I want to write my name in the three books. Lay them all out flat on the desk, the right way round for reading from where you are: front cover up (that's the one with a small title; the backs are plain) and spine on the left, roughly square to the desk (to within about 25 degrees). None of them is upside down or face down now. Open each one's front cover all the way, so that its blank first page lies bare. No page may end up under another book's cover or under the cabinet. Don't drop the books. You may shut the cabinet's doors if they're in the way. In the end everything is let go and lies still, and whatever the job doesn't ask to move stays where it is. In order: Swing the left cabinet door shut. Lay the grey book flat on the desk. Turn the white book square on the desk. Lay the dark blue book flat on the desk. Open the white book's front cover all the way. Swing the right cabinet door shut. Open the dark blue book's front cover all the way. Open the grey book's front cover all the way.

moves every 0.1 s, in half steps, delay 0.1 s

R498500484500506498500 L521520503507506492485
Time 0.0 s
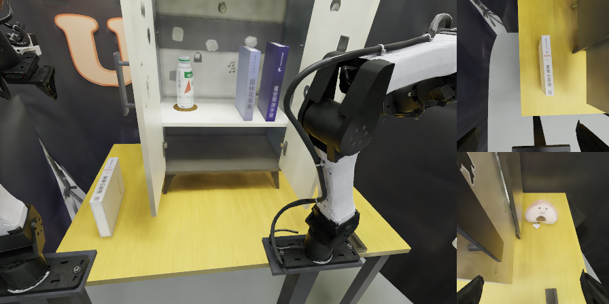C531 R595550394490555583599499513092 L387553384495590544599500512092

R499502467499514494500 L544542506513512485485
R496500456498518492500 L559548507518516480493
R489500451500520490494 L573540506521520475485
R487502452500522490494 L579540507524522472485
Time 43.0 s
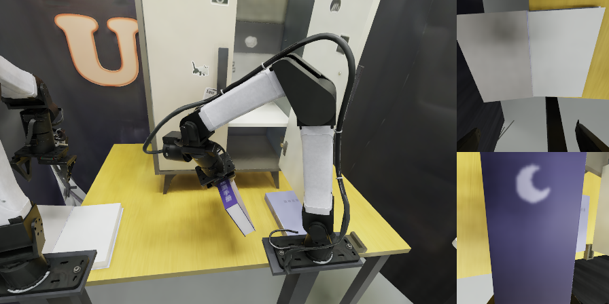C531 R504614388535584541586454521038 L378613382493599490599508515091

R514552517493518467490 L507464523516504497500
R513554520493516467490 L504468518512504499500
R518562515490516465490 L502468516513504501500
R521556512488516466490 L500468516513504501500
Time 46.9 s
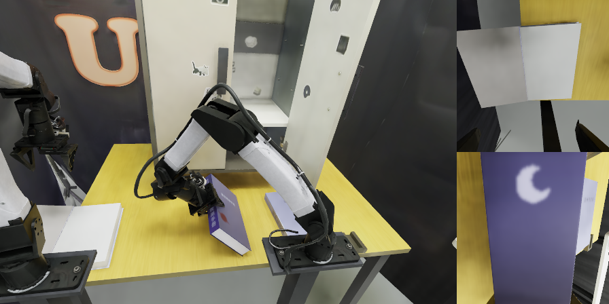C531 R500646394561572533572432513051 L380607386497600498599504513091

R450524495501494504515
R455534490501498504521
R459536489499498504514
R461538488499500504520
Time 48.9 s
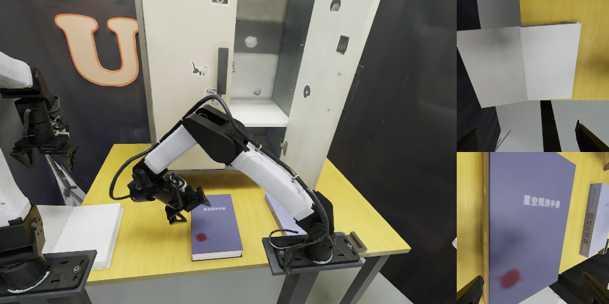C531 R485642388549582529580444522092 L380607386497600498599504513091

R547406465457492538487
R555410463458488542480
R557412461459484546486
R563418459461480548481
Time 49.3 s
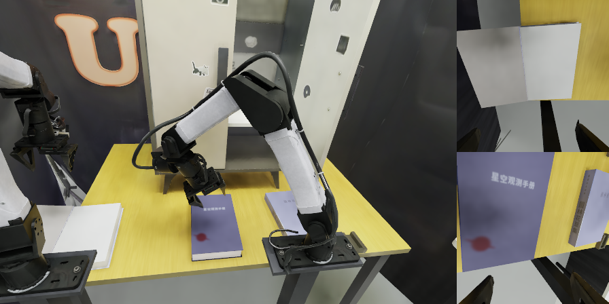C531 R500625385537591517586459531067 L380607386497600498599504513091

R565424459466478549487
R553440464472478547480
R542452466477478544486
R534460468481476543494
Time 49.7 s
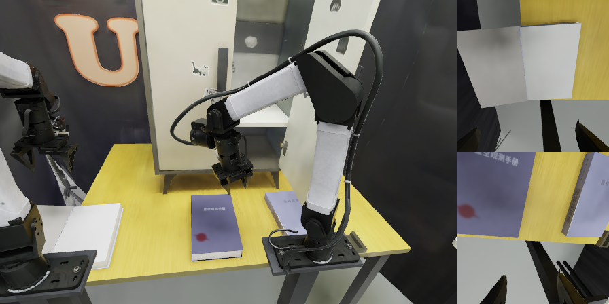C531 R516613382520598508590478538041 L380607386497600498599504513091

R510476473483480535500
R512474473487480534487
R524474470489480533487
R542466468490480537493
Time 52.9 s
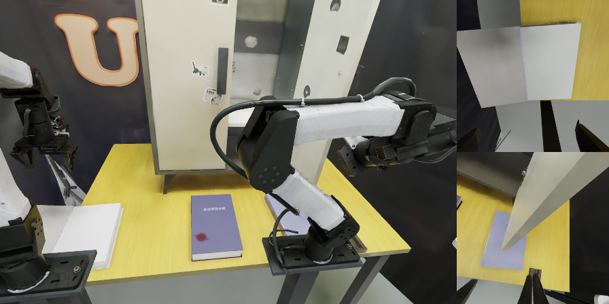C531 R580579379500560580588463528000 L380607386497600498599504513091

R515474529534494513500
R512476528532496513500
R512478526530498514500
R512474524528498506500
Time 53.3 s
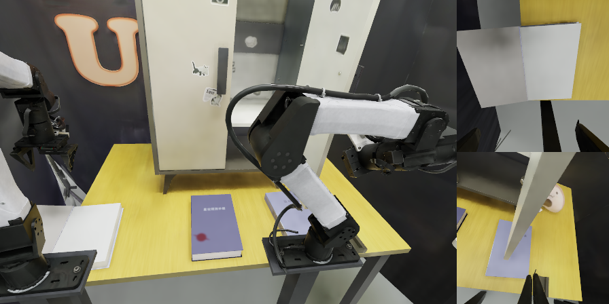C531 R581580380495556582592471526000 L380607386497600498599504513091

R509472523527498502500
R506470519526496498500
R506470519524496497500
R506470519523496495500
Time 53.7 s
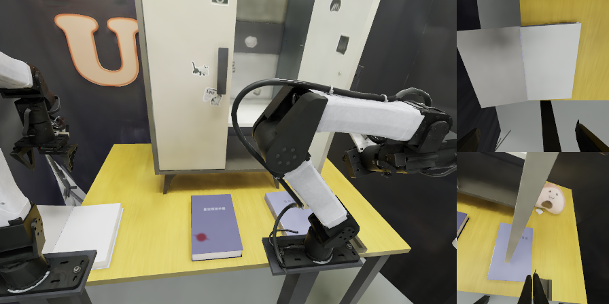C531 R582580380494555583593473525000 L380607386497600498599504513091

R504468520523496495500
R502472518521496495500
R499476515518496498500
R498482511514498499500
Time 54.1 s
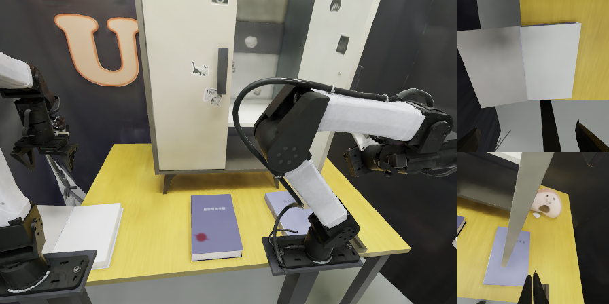C531 R583578381494551586592471524000 L380607386497600498599504513091

R498486509510498500500
R499492504506498501500
hold
hold
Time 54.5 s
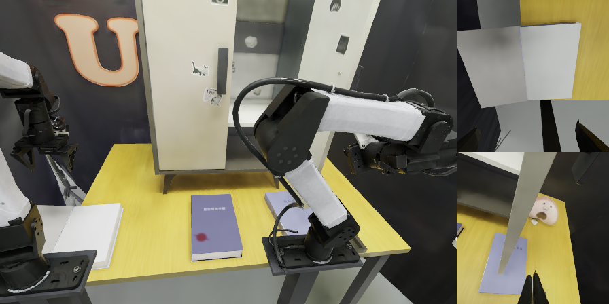C531 R583576383493546588592469523000 L380607386497600498599504513091

hold
hold
hold
R509510504498498509500
R516518509496496517500
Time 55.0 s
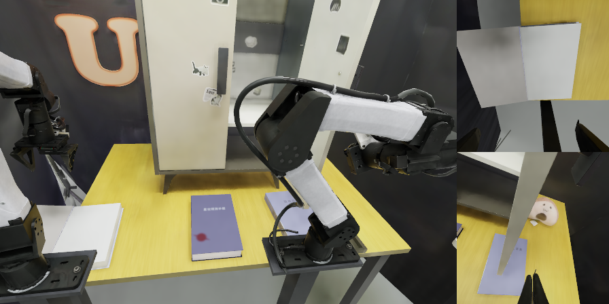C531 R583576383492546589592469524000 L380607386497600498599504513091

R521526514496496528500
R522528518496496530500
R518530518495496532500
R515532519495494534500
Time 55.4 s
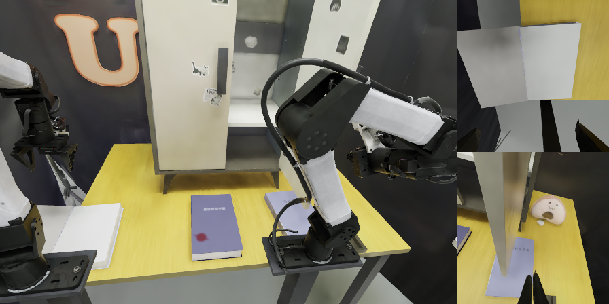C531 R588582385483546587595486527000 L380607386497600498599504513091

R511532522495494532500
R511534522495494532500
R502534526493494532500
R496536528493492534500
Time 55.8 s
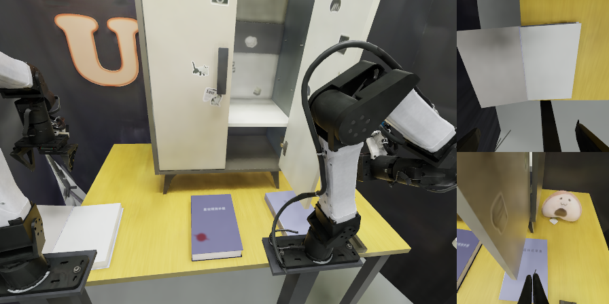C531 R589588388471545585595504531000 L380607386497600498599504513091

R485536532492492537500
R479538533490490539500
R463538535487488542500
R453540537485486544500
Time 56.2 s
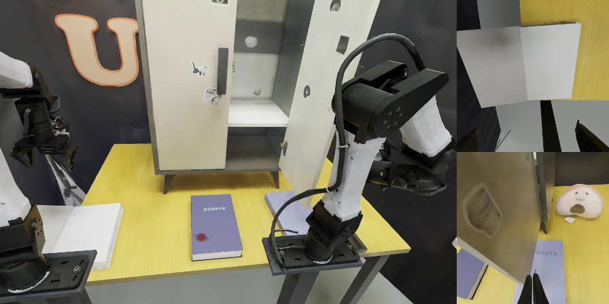C531 R586595393457542580590523537000 L380607386497600498599504513091

R440540536481484545500
R434540533479482546500
R423522521489482531500
R414506511500482516500
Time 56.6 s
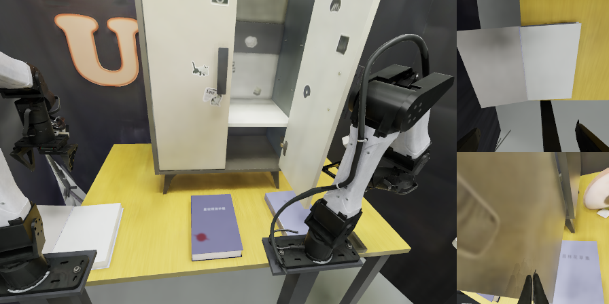C531 R576602399440537571579542544000 L380607386497600498599504513091

R423492505506486507500
R419484506511484504500
R419480512515484501500
R425480511511484504500
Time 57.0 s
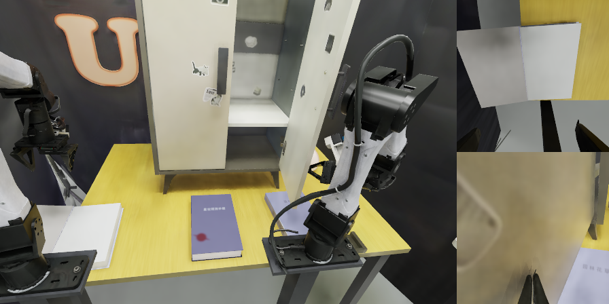C531 R564602400434534567575535556000 L380607386497600498599504513091

R419474514508484510500
R418474520511484514500
R423476515506486517500
R421474515497488525500
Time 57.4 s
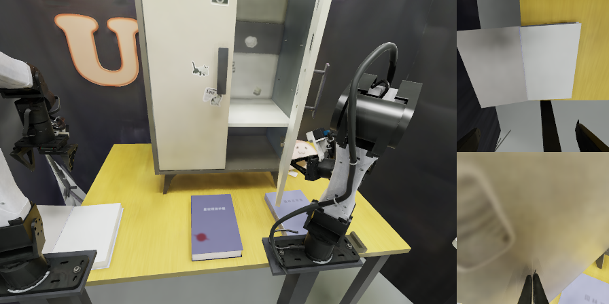C531 R554600404429528565571520568000 L380607386497600498599504513091

R421474524499486523500
R429478522495488524500
R435488529489492523500
R439496540490496519500
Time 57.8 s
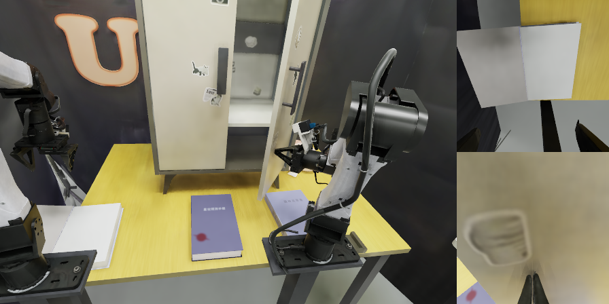C531 R540593409421515559561509579000 L380607386497600498599504513091

R448496540489500515500
R452498552492506512500
R455492565500512508500
R460492568501514506500
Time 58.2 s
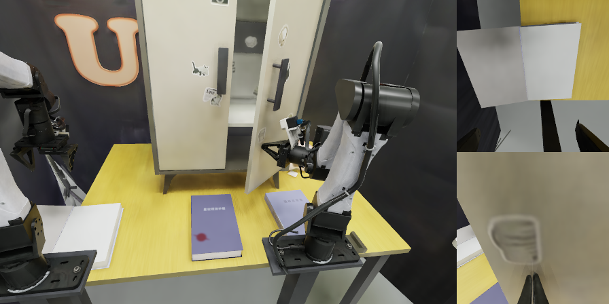C531 R531592414417510555556509582000 L380607386497600498599504513091

R465486584504520501500
R468482593508526500500
R470480597510528498500
R466480614511536495500
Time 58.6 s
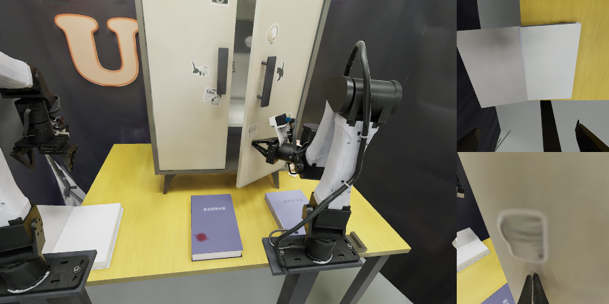C531 R523593422418508556557508582000 L380607386497600498599504513091

R472480615511542495500
R483488600507542496500
R498502566497536497500
R510512537491528496500
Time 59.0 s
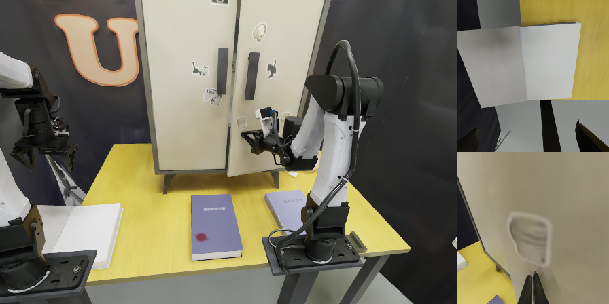C531 R517592433425509565566504575000 L380607386497600498599504513091

R513526513482522494500
R510532498478518493500
R507534486474518492500
R506536482473516490500
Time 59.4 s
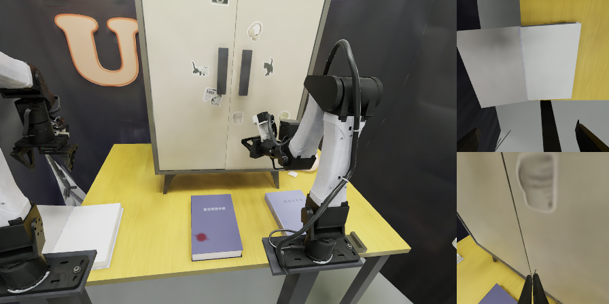C531 R518602433432526568572514567000 L380607386497600498599504513091

R506542482470518486500
R508546482468518485500
R508546482467520483500
R509542486469520482500
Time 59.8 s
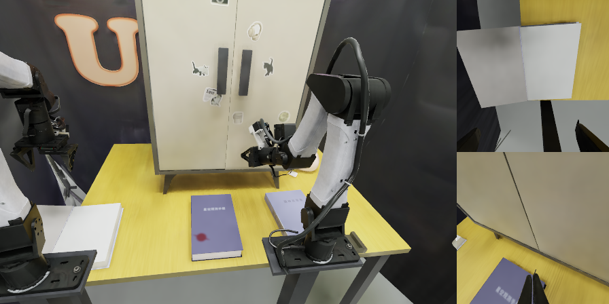C531 R519615426438548562577523559000 L380607386497600498599504513091

R508536490471520482500
R506528499473520479500
R504518507475518479500
R501510514479518478500
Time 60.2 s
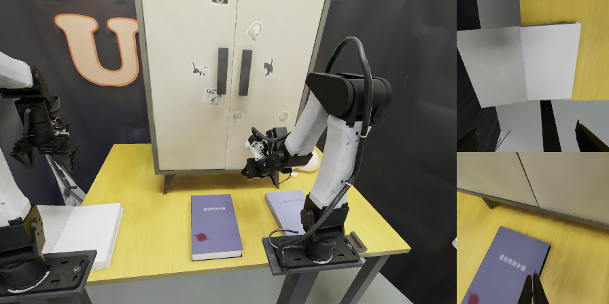C531 R520627418448571548583528548000 L380607386497600498599504513091

R501512512479518478500
R498518511476518477500
R499524506472520476500
R501526504472520474500
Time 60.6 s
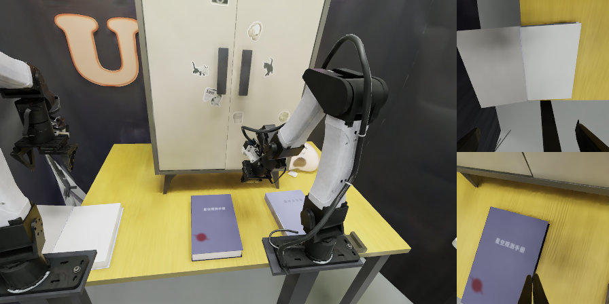C531 R520632414458583536588527540000 L380607386497600498599504513091

R501524506474520473500
R501522506474520473500
R502520508475520473500
R500518510480518474500
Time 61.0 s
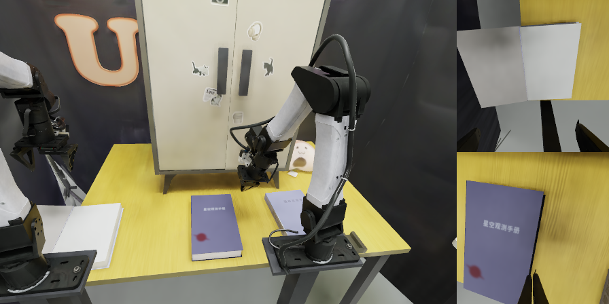C531 R520639409474596514594521527000 L380607386497600498599504513091

R500510516489516478500
R500508516492514481500
R500506516492512483500
R499506515492510483500
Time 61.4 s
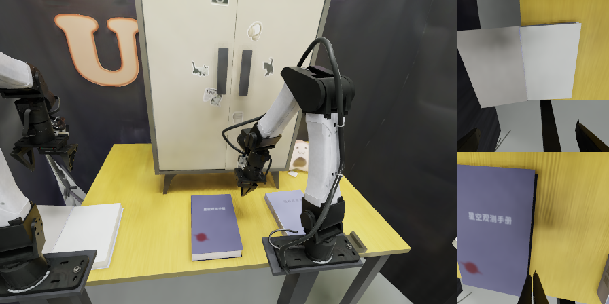C531 R521641407483599504597516520000 L380607386497600498599504513091

R497504515497508484500
R499504515497508484500
R499506513494510483500
R499504515497508486500
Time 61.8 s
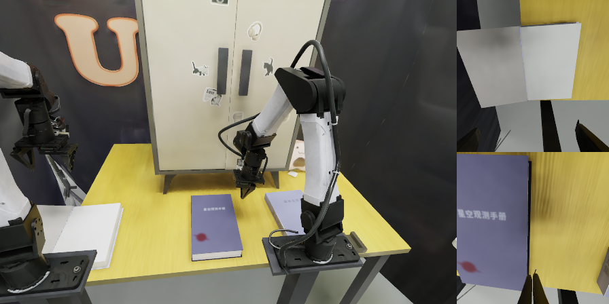C531 R521643405489599496598511516000 L380607386497600498599504513091

R498500519504506489500
R499496521507504492500
R497496521508502492500
R497496521507502492500
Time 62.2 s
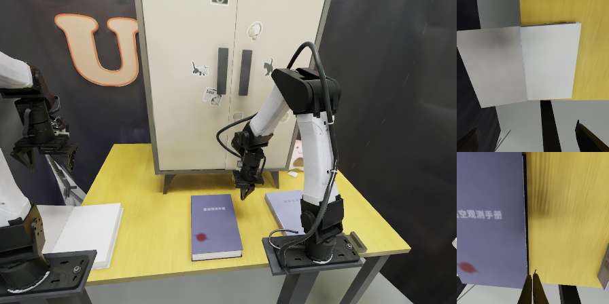C531 R521644405491599494599510514000 L380607386497600498599504513091

R499496521507502492500
R500496516507502494500
R502498508
R501500504
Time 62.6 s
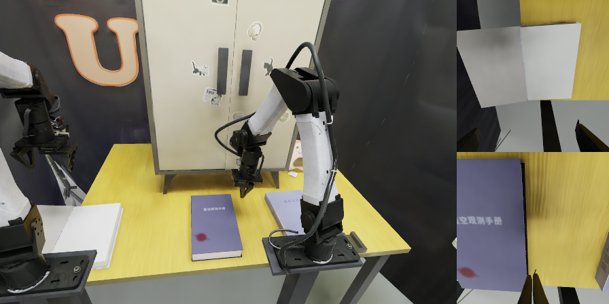C531 R521643407494600497599506513000 L380607386497600498599504513091

hold
hold
hold
hold
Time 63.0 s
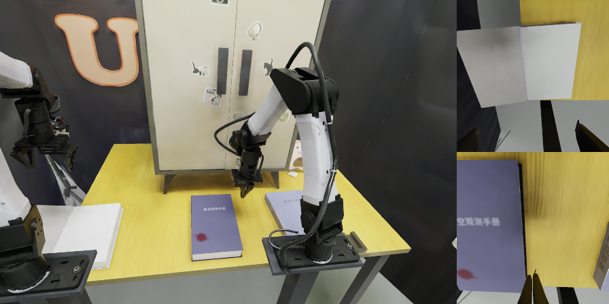C531 R521643407495600497599506513000 L380607386497600498599504513091

R499528494
R498558490
R501572479
R514584460491500496500
R514588460491500498500
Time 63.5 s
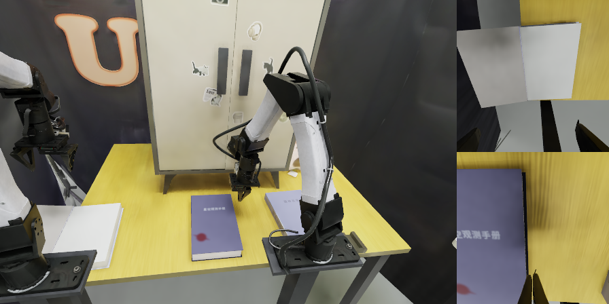C531 R519651409493600500599507514000 L380607386497600498599504513091

R512580462493500497500
R508572461491500498500
R499564467493500497500
R481544471
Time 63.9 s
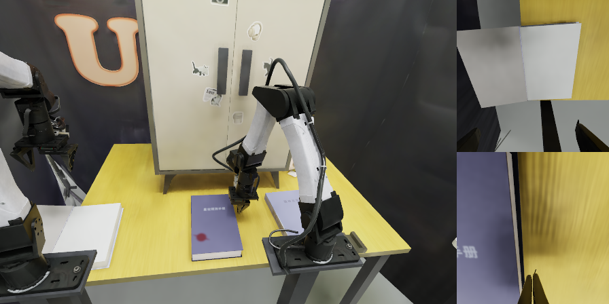C531 R519665406494600499599506514000 L380607386497600498599504513091

R465524473
R452506486
R441500493
R441494491497502507500
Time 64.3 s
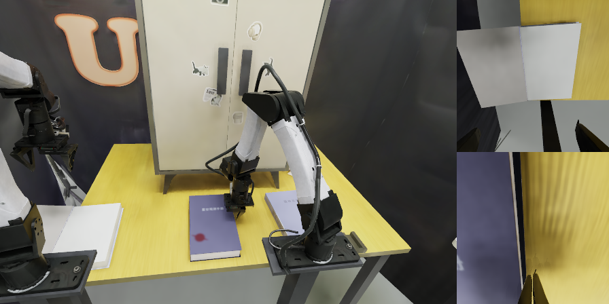C531 R515667403498600499599502515000 L380607386497600498599504513091

R446486489497502507500
R457478489495504507500
R459470493496502509500
R456462495497502521500
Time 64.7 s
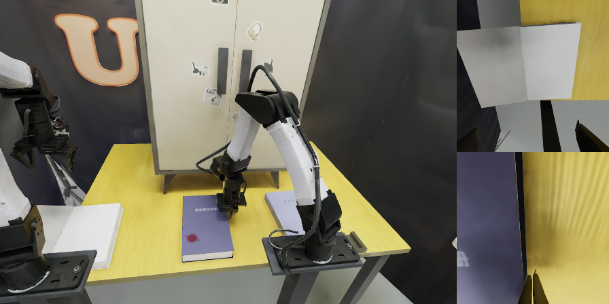C531 R510666402500600498599501514000 L380607386497600498599504513091

R451452499497500533500
R446440496494500546500
R443434494492500557500
R443430490492498563500
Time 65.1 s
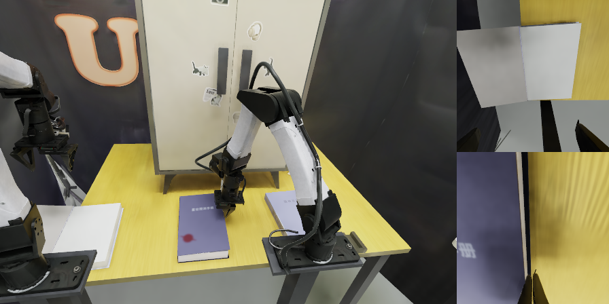C531 R505661402486599497598514513000 L380607386497600498599504513091

R444428488490498564500
R433412484491496553500
R422398483493494543500
R410388481495494532500
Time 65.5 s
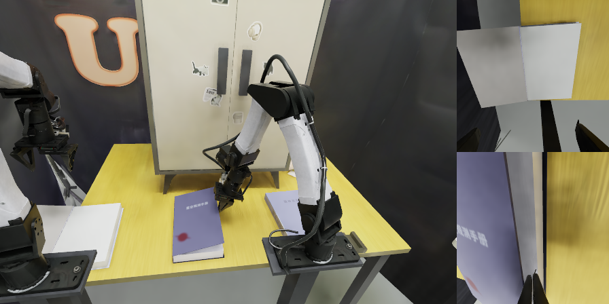C531 R500654402467594495594533510000 L380607386497600498599504513091

R397384480497496521500
R388398486499498515500
R396412493502500510500
R409426496503504505500
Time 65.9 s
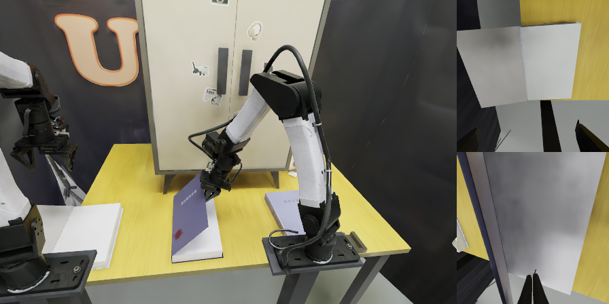C531 R485641398462592491591539513000 L380607386497600498599504513091

R441446501503506503500
R439456503504506501500
R434464500503504497500
R420468497503504495500
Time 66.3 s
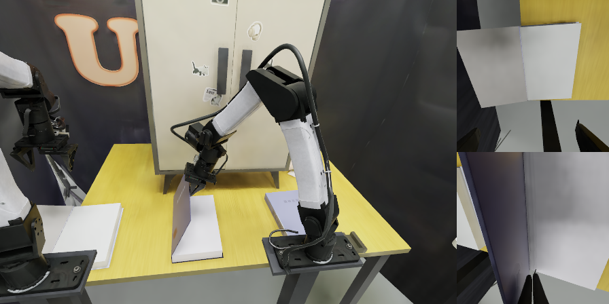C531 R474633397462592492591539513000 L380607386497600498599504513091

R417488494503504493500
R421504493502504489500
R446508496500504492500
R463506500501504494500
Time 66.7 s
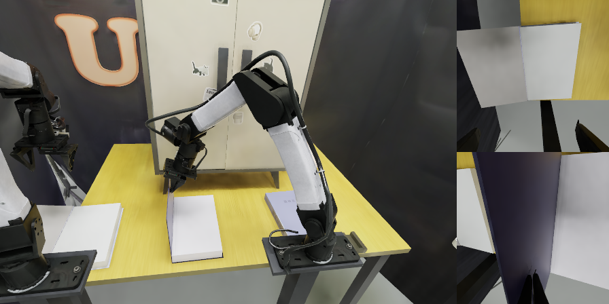C531 R458630395466594493593535515000 L380607386497600498599504513091

R476502503501506494500
R514498509503504495500
R552494511
R568492511
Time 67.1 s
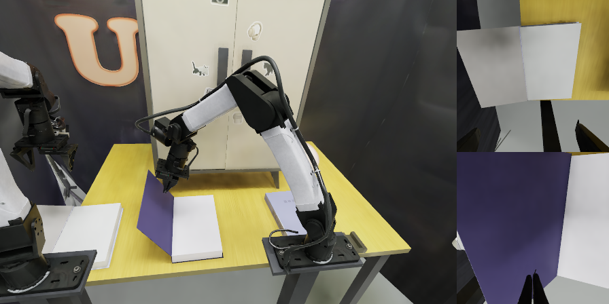C531 R457631394469595493594532513000 L380607386497600498599504513091

R580482517502500500500
R582470527505498503500
R590472525507496505500
R566478518505496505500
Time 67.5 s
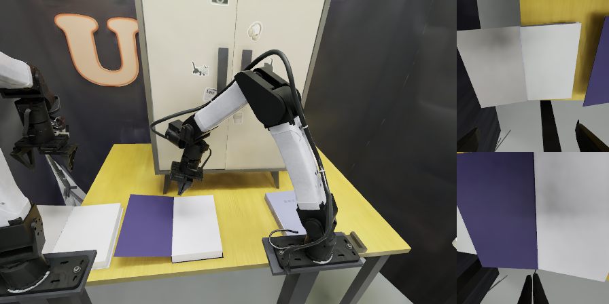C531 R471632396473596492595528511000 L380607386497600498599504513091

R567484516505494503500
R573490514504494501500
R590494517504494501500
R567490516507494503500
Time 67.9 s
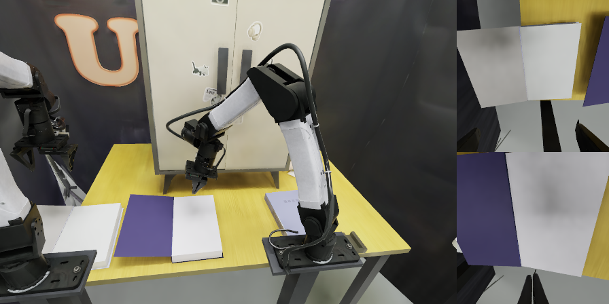C531 R483632398475596492596526511000 L380607386497600498599504513091

R567490514507494503500
R572490513506492501500
R589494515504494499500
R569492513504494501500
